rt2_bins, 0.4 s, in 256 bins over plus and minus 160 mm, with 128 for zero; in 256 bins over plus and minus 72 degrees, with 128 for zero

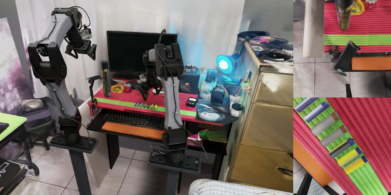R 374 -46 97, 15 4 -99, 81 -57 10, 91. L 274 271 327, 50 1 -86, 0 -100 -1, 91. Camera -626 -267 669, 84 21 -50, 24 -97 0

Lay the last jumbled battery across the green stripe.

0 114 140 147 143 126 60 0 128 128 128 128 128 128 1
